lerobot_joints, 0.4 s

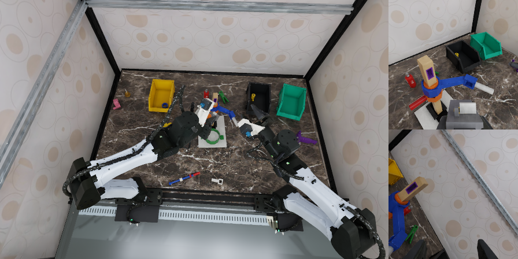R joints 32 48 26 24 -1 -54, 286 -132 300, 85 52 5, 28 -53 80, 51. L joints -56 68 54 -8 -14 -8, 265 10 289, 73 -59 -36, -61 -79 4, 28. Camera -156 48 978, 46 3 -89, 5 -100 0
{"right_j1.pos": 31.7, "right_j2.pos": 47.5, "right_j3.pos": 25.8, "right_j4.pos": 24.4, "right_j5.pos": -0.8, "right_j6.pos": -53.6, "right_grip.pos": 54, "left_j1.pos": -55.5, "left_j2.pos": 67.8, "left_j3.pos": 53.9, "left_j4.pos": -7.6, "left_j5.pos": -14.3, "left_j6.pos": -7.8, "left_grip.pos": 30}

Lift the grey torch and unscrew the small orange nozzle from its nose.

{"right_j1.pos": 32.4, "right_j2.pos": 48.5, "right_j3.pos": 17.4, "right_j4.pos": 42.8, "right_j5.pos": -19.1, "right_j6.pos": -43.2, "right_grip.pos": 54, "left_j1.pos": -55.5, "left_j2.pos": 67.4, "left_j3.pos": 53.4, "left_j4.pos": -6.0, "left_j5.pos": -14.8, "left_j6.pos": -7.7, "left_grip.pos": 0}
